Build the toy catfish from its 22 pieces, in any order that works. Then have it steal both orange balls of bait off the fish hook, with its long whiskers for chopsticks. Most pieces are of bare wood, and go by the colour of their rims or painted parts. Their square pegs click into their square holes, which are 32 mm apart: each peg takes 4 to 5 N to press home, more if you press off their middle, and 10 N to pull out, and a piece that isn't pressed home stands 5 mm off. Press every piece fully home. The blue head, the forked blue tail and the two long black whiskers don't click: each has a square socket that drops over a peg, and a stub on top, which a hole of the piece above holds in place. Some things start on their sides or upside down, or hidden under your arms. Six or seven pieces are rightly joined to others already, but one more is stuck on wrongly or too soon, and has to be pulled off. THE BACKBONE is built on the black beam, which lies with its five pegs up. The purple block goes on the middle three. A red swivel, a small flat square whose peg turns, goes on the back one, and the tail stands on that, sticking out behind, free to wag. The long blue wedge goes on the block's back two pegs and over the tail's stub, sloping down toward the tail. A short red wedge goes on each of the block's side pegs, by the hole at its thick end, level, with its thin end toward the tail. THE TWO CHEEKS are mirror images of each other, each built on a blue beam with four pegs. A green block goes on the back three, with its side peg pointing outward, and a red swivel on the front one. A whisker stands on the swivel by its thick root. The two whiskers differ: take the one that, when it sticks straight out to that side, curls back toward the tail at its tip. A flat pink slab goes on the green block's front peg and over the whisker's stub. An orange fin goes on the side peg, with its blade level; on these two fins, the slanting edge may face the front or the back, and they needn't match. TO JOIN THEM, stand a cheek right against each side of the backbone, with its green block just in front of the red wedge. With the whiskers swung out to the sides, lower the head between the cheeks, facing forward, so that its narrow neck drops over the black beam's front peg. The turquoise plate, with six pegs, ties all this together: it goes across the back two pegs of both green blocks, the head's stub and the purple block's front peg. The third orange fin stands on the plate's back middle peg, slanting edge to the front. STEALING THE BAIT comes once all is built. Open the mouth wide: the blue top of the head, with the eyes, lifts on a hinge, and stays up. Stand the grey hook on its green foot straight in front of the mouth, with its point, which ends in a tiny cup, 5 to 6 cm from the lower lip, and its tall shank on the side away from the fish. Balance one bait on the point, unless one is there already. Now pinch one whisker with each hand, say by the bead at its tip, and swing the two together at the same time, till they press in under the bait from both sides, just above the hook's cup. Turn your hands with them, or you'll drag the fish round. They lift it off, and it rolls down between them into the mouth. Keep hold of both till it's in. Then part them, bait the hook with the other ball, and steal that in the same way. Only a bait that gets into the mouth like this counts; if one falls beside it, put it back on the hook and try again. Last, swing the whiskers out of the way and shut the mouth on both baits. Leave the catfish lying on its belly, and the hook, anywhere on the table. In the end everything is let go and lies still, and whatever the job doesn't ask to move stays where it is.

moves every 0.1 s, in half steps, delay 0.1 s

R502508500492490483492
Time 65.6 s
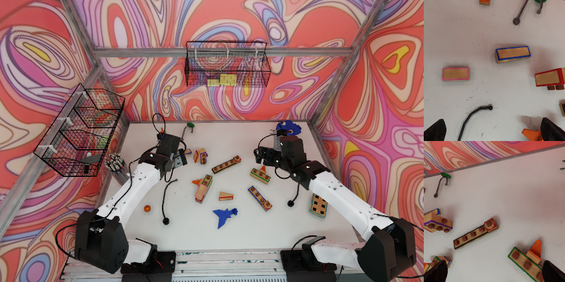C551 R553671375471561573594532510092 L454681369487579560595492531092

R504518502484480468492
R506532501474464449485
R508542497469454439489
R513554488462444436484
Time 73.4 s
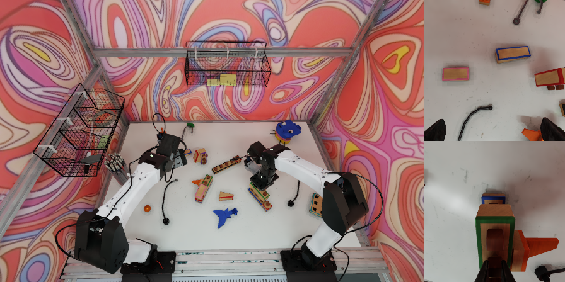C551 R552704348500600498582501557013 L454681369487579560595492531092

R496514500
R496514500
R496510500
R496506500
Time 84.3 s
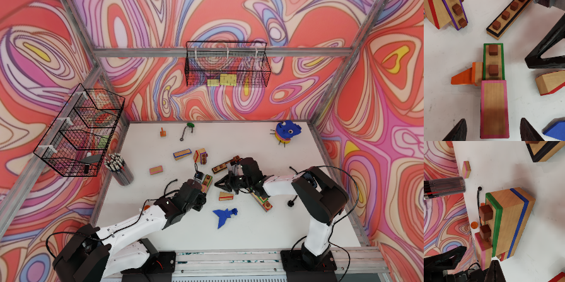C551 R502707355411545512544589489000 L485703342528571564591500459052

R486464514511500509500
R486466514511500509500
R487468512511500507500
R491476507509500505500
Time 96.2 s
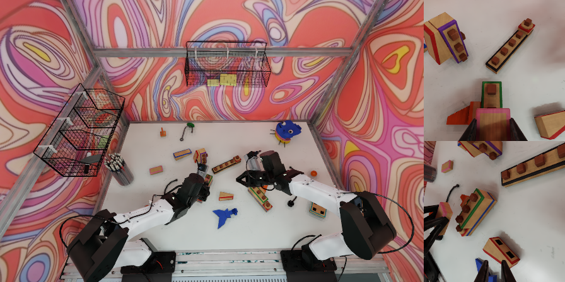C551 R532696355436571528575553539019 L491700354533560573592498460030

R667504444524434415512 L502492504
R670510442509424418517 L502492504
R674518435497418422511 L502492504
R675520433482412432509 L502492504
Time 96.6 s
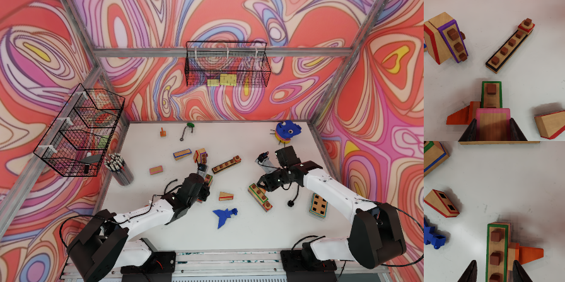C551 R558698351462590520575517564041 L491700354533560573592498460030

R677524427471406439500 L502492504
R659528427465410456500 L502492504
R637526430462416470500 L502492504
R579536436470438485500 L502496502
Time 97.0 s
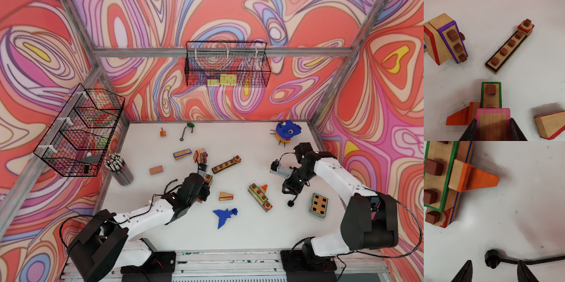C551 R584704345485599498550510586044 L491699354533559573592498460030

R534544446481458494500
R505528459490476499500
R497514472494486501500
R497498488498494502500
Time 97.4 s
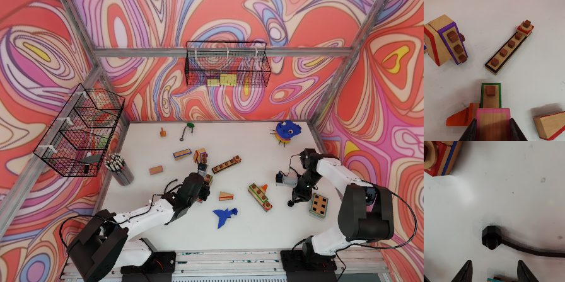C551 R590710340489599488536515592044 L491699354533559573592498460030

R495496489
R494496485
R494496485
R494496483
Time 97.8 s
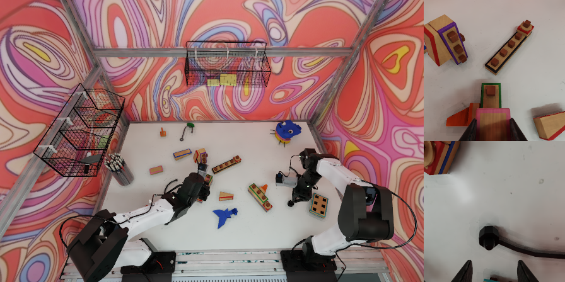C551 R590710340489599489535514593044 L491699354533559573592498460030

R494496483494498503500
R494496483494498503500
R494496483494500503500
R494496483494500503500
R494496483494500503500
R494496483494500503500
R491510479494500503500
R489522475494500503500
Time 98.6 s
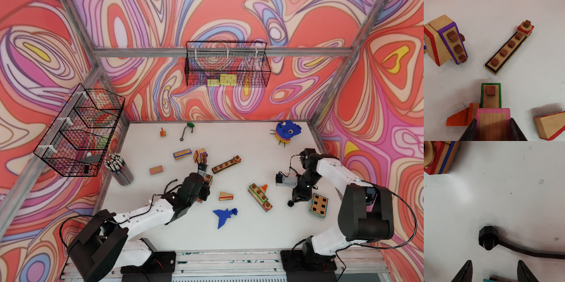C551 R590710340489599489535514593044 L491699354533559573592498460030

R489524477
R488522485
R491520493
R491520491
